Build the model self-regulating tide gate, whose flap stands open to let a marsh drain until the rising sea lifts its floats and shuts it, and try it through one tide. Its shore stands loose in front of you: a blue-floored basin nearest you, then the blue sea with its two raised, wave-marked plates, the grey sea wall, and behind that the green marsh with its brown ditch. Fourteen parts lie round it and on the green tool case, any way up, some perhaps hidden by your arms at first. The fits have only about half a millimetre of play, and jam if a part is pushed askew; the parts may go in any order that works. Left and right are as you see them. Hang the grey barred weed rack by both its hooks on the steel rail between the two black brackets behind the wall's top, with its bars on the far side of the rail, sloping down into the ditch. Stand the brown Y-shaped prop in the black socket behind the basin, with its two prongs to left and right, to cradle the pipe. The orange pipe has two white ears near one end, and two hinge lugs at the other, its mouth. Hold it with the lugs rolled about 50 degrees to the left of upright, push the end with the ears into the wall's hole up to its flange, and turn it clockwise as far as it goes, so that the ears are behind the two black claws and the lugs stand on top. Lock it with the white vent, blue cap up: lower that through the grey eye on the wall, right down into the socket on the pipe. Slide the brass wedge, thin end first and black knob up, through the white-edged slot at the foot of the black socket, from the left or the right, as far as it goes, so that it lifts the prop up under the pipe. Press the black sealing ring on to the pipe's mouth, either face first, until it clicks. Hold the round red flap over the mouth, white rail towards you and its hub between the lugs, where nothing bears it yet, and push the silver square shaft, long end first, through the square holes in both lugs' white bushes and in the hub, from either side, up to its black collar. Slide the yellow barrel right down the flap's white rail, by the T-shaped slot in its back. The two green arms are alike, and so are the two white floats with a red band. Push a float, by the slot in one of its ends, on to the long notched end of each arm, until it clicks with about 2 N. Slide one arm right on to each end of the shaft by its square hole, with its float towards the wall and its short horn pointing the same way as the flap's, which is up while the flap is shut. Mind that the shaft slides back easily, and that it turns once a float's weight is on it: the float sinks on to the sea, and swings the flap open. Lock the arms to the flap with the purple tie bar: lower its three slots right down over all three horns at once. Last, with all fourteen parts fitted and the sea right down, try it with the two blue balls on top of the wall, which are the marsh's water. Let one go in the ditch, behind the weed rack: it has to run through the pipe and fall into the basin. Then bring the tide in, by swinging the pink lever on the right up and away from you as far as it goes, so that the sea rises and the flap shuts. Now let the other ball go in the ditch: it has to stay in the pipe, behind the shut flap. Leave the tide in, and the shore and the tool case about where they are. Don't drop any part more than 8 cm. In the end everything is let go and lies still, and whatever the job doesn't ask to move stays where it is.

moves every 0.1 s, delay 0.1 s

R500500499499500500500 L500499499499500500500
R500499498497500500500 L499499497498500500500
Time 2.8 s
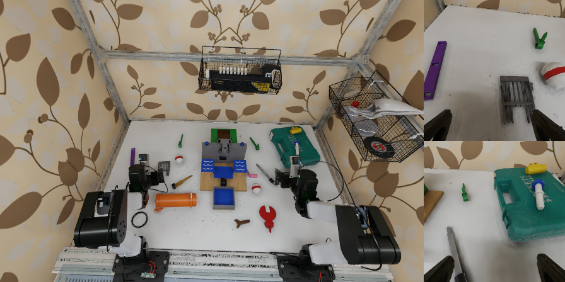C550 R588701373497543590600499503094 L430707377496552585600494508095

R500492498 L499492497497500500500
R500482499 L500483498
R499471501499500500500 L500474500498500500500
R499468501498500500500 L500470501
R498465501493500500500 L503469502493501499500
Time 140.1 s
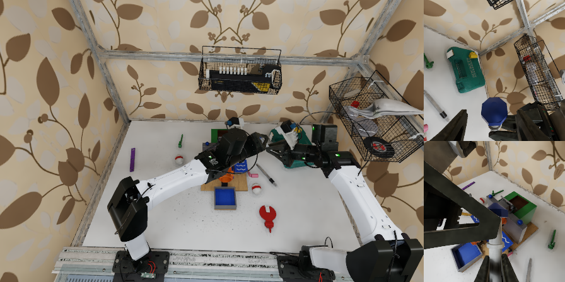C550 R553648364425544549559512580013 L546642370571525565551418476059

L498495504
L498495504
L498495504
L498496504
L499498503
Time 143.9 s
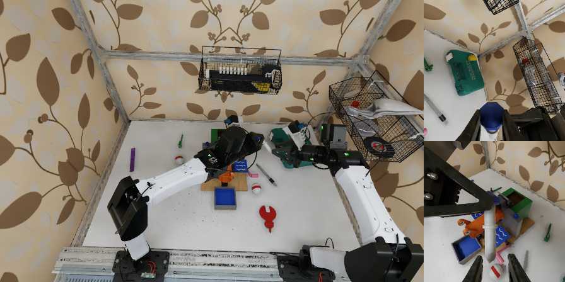C550 R561646361426545550561512579030 L545640371571524566551417476025

R539509460515504496500 L488502507507492510490
R539532462513506496500 L476505516513485519490
R537543469510506496500 L466509523517479527490
R537550484505508498500 L459515526518475534490
R538549496502509500500 L455521527517473539490
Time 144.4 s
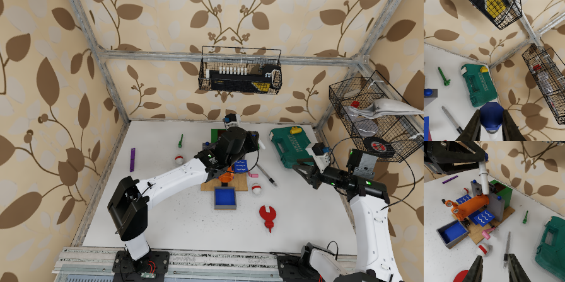C550 R579654348437542565572499570030 L540641376558524578566430472025

R530538501501507502500 L455525524514474540490
R523527503500505502500 L458529521511476539490
R511513502 L464532517507479536490
R503506500 L469531513504482533490
R498503498 L473526510503484528490
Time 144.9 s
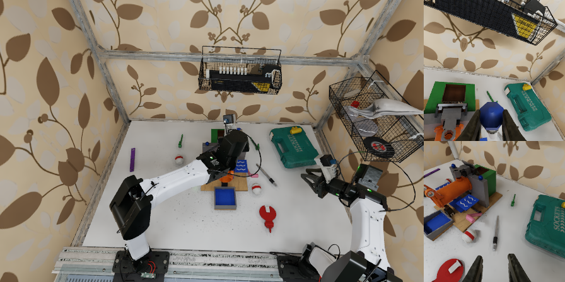C550 R590667348444543571579501561030 L526646383525525594593468484025

R498503498 L476522507502486524490
R498504498 L480521505501488521490
R498504498 L483521504501490518490
R498503498 L487521503500492514490
R499501498 L490521503500493512490
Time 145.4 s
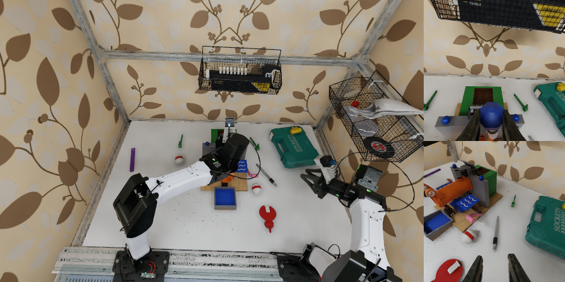C550 R590668348444542571578501562030 L519651385507524597600492495025

L494517503499495508490
L496516502499496506490
L498513502499497505490
L498512501499497504490
L499511501499497503490
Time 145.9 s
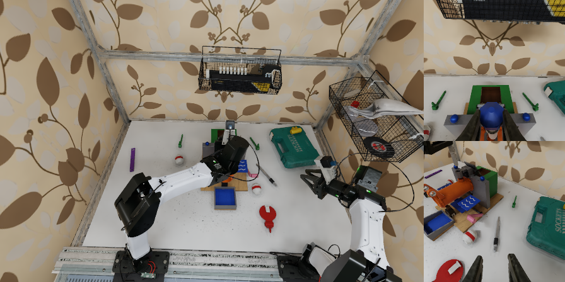C550 R590668348443541571578501562030 L517653386502523597600498498025

L499511501498497503490
L499512501498498503490
L499512501498498503490
L499510501498498502490
L499507500
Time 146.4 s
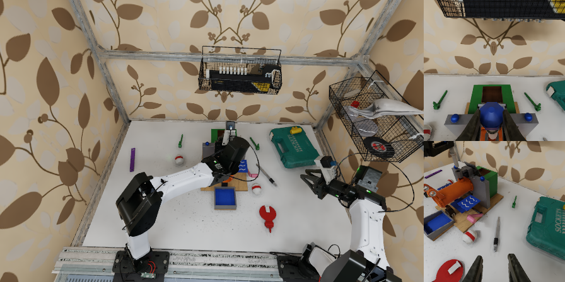C550 R590668348443541571578501562030 L517655386501524597600500499025

L499504499
hold
hold
hold
L500498500
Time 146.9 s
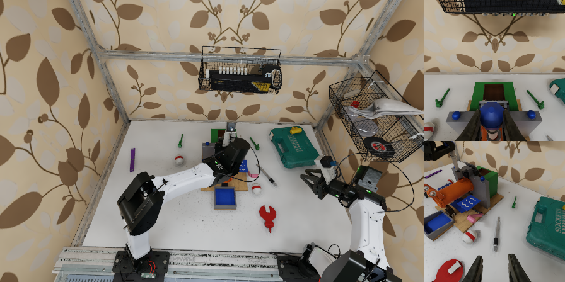C550 R590667348443541571578501562030 L517657386499525597600502500025

L501498500
L501498500
L500497501
L501497500
L501497501
L500497501
L501497501502500499490
L501498501503500499490
L501501500
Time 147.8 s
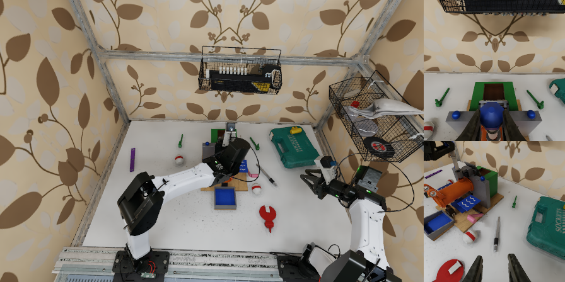C550 R590668348443541571578501562030 L517656386499525597600501501025

L500505499
L499509499
L499509499
L499507499
L499507499500501503490
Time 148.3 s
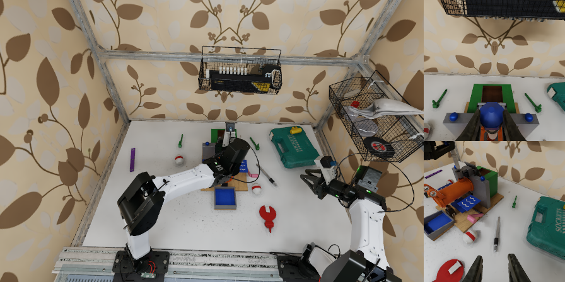C550 R590668348443541571578501562030 L517656386500522597600498501025

L499507499499501503490
L499507499499501503490
L499505499
L500504499
L500502500
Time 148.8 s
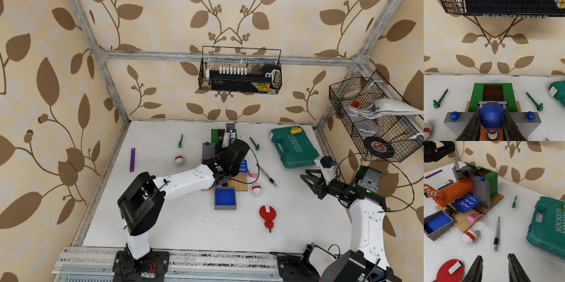C550 R590668348443541571578501562030 L517657386499523597600500501025

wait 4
L501500500
L501502500
L500503500
L500506500
L500508500
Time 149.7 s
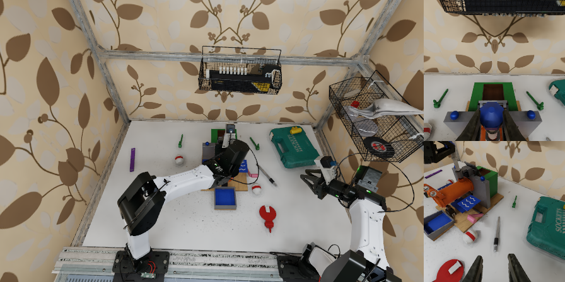C550 R590668348443541571578501562030 L517658386500523597600500500025

L500510500
L501511500
L501514500
L501517501
L501520500
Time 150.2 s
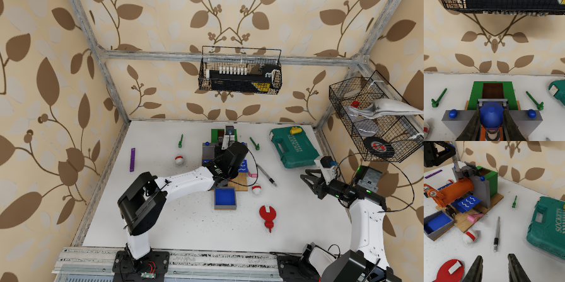C550 R590668348443541571578501562030 L516660386500522598600499500025

L501521500
L501518500
L500516500
L500515499
L500514499
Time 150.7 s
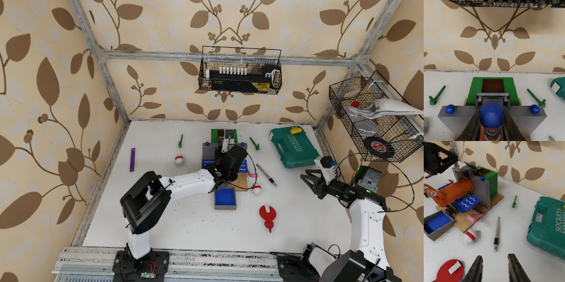C550 R590668348443541571578501562030 L516665386500522598600499500025

L500513499
L501513499498500502490
L501513499498500503490
L501513500498500503490
L500513500498500503490
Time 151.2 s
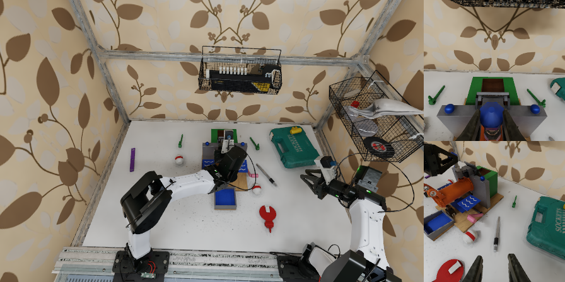C550 R590668348443541571578501562030 L516665386500521598600498500025

L500513500498500502490
L500512500498500502490
L501512500497500502490
L500512500497500502490
L500512500497501502490
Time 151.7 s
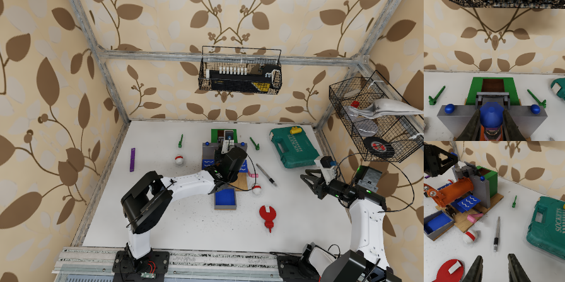C550 R590668348443541571578501562030 L516665386500520598600499501025

L500511500497500502490
L501511499497501502490
L501511499497501502490
L500511499497501502490
L501511499497501502490
L501511499497501502490
L501510499497501502490
L499502499
hold
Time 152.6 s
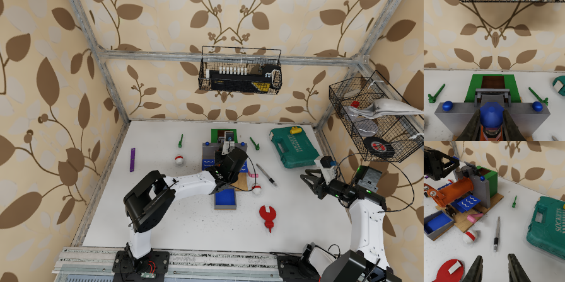C550 R590668348443541571578501562030 L517668386499521598600500501025

hold
L500499498
L500499498
hold
hold
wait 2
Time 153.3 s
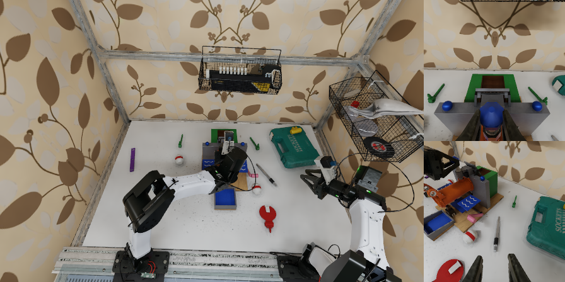C550 R590668348443541571578501562030 L517668386500522598600499500025

hold
hold
L499500499500500501514
L499500499500500501505
L498500500500499501514
L500485505505498495507
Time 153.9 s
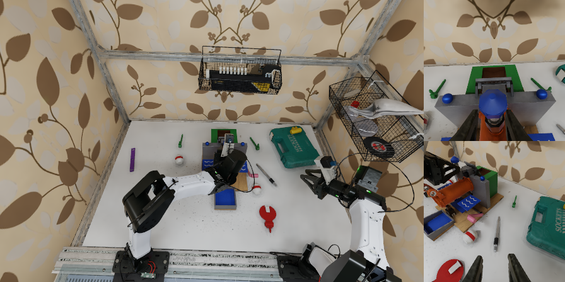C550 R590668348443541571578501562030 L516673385500528596600506498034

L502477504507497492506
L504475501508497491500
L504473493508497492500
L503470485508498492500
L493464479507499492500
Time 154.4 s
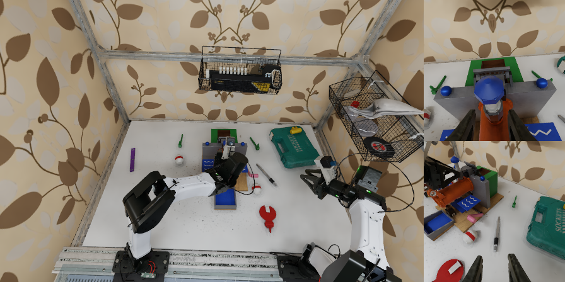C550 R590668348443541571578501562030 L517676382501531595600509496040

L484455477506501492500
L466458478504502492500
L452463481502503492500
L442477482501503492510
L437486485500503493510
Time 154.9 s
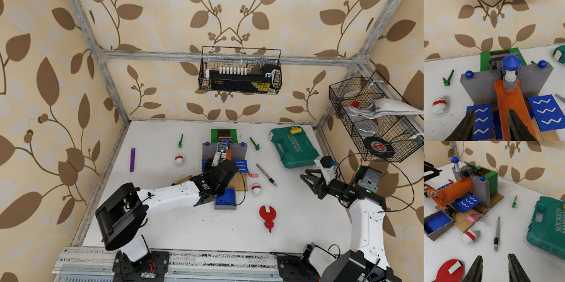C550 R590668348443541571578501562030 L505672370506536593599509490042

L441500483500504493505
L446507482500505494500
L454514481501505493500
L459516482502505493500
L465519483503504492500
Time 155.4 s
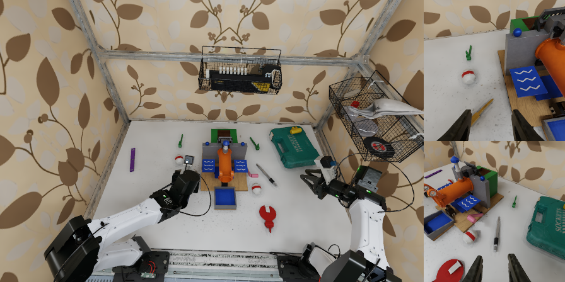C550 R590668348443541571578501562030 L476684359508548588599507487049

L468520486505503492500
L475517493507502491500
L479512500510500491500
L486501510512498491500
L491491518514497492500
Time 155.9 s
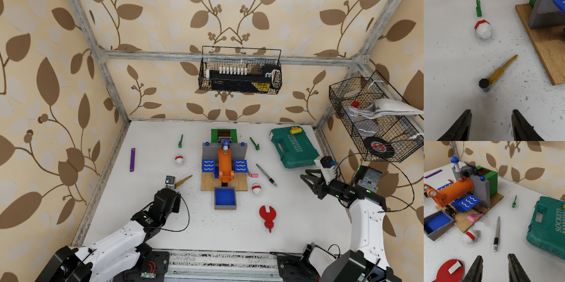C550 R590668348443541571578501562030 L459707347508559580599504487049

L498480524515497493500
L501474526516498494500
L504469525516498495500
L504467524516499495500
L505464523517499495500
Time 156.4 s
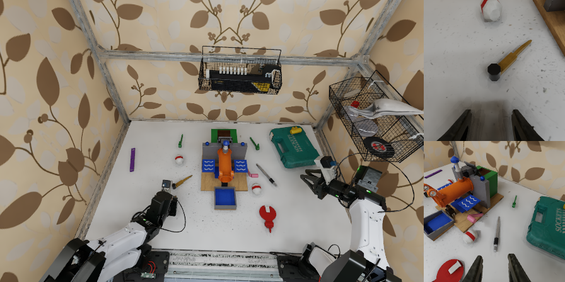C550 R590668348443541571578501562030 L455714346507562578599502489049

L504466522516499496500
L504466522516498496500
L504467521516498496500
L503468520515498496500
L502472518513498497500
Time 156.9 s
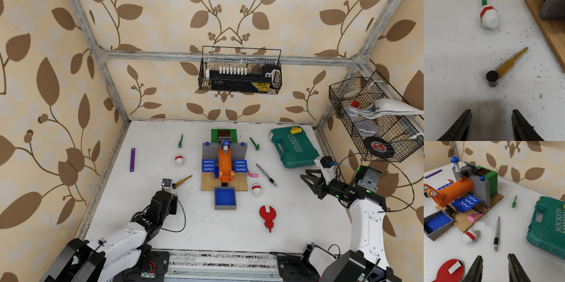C550 R590668348443541571578501562030 L456711348508558581599501489049

L502476514510498497500
L503480512508499497500
L503485508506499498500
L502493504503500499500
L501498501
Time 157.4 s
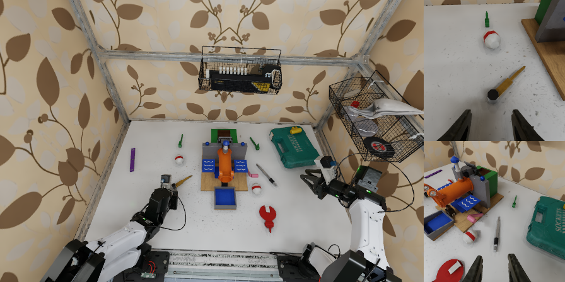C550 R590668348443541571578501562030 L456705352508550586600500491049

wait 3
L501502499
L501502499
L501502499
L501502499
hold
hold
L500501501500500499500
L501500502501500499500
L502502504
L503502507
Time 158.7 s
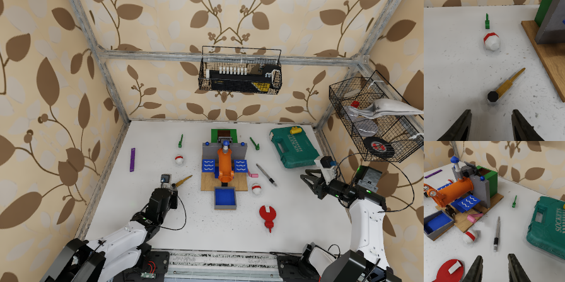C550 R590668348443541571578501562030 L457705353508550586600500491049

L503504508502501499500
L502503508503501498500
L502502509504501498500
L502502509504500498500
L501504507503500498500
